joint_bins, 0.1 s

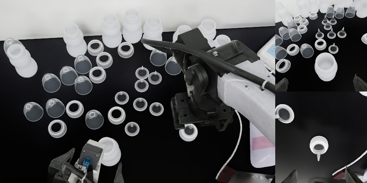R joints 26 82 56 -66 1 17, 200 -130 88, -2 -2 -100, 17 -99 1, 68. L joints -109 63 32 -69 -57 -96, 97 78 121, 83 -19 -53, -28 -96 -9, 92. Camera -23 -10 745, 40 1 -92, 4 -100 0

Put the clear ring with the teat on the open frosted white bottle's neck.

128 128 128 128 128 128 187 126 128 127 128 127 127 255
